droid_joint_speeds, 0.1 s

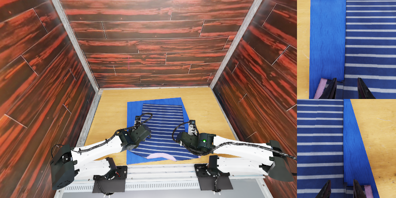R joints 65 59 38 -53 42 66, 181 -182 133, 69 -10 -71, -12 -99 3, 34. L joints -59 63 39 -34 -34 -43, 216 136 138, 70 -7 -71, -10 -100 0, 33. Camera -147 73 867, 66 -1 -75, -2 -100 -1

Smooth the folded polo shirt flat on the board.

[-0.09, 0.09, -0.13, 0.39, -0.05, -0.16, 0.63, 0.07, 0.14, -0.12, 0.34, 0.06, 0.10, 0.63]
